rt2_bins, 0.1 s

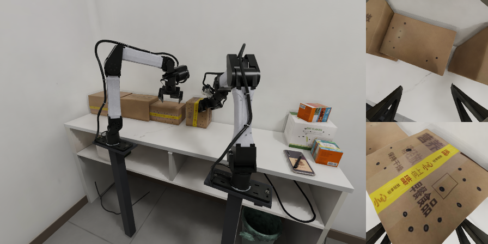R 423 -22 116, 37 59 -72, 84 -54 -1, 92. L 326 166 168, 44 26 -86, 42 -91 -6, 92. Camera -501 -345 451, 81 42 -40, 46 -89 0

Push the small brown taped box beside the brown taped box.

0 127 137 128 129 128 128 0 122 136 132 127 131 116 0
